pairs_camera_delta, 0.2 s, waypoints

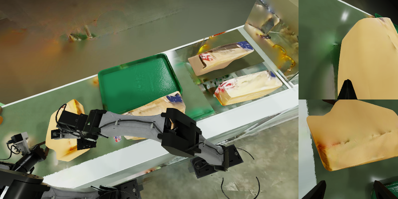R -275 143 674, -49 29 82, -15 -96 25, 80. L -461 195 742, 25 -51 82, 82 -34 -46, 0. Camera 770, -9 -44 -90

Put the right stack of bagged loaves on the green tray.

R: position x=-6 y=-22 z=+12 rotation rx=-0.5 ry=-2.5 rz=-6.1 grip=+1 | L: position x=-9 y=+2 z=+3 rotation rx=-1.2 ry=-1.1 rz=-2.4
